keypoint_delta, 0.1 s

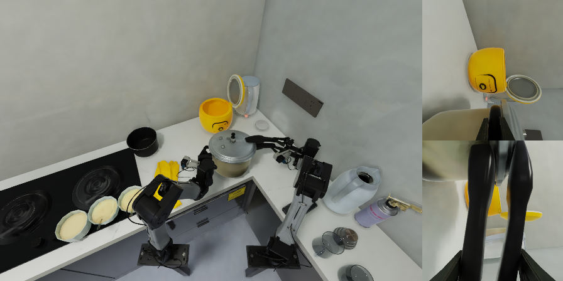R 322 749 628, -80 3 59, 7 -99 15, 55. L -54 731 557, -9 15 98, 9 -98 15, 13. Camera 893, -2 75 66, 100 2 0

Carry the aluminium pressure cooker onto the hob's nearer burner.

R501454501502493506497500493 L501468501497487499501478505
